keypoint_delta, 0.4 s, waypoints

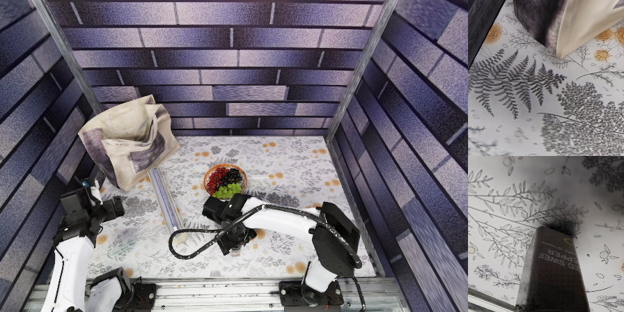R 15 778 273, 1 100 -2, 86 0 51, 76. L -446 720 383, -24 68 70, 94 0 33, 94. Camera 870, 1 76 65, 100 -1 0

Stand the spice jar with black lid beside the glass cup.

R500501500497501499504499503 L499500500500500499500501500
